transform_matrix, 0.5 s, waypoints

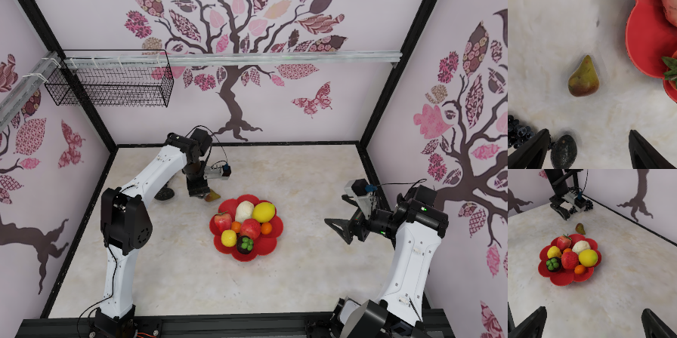R 236 -286 274, 58 68 -44, 75 -66 -2, 92. L 430 117 120, 15 -5 -99, -97 -19 -14, 74. Camera -126 -54 888, 64 -1 -77, -2 -100 0
right matrix: 0.300 0.754 0.585 0.236 0.322 -0.657 0.682 -0.286 0.898 -0.016 -0.440 0.274; gripper: 0.092
left matrix: 0.179 -0.973 0.148 0.430 -0.981 -0.189 -0.053 0.117 0.079 -0.135 -0.988 0.120; gripper: 0.074

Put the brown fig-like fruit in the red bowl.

right matrix: 0.301 0.754 0.584 0.236 0.323 -0.656 0.682 -0.286 0.897 -0.017 -0.441 0.274; gripper: 0.093
left matrix: 0.307 -0.934 0.181 0.443 -0.943 -0.324 -0.072 0.112 0.126 -0.149 -0.981 0.097; gripper: 0.075
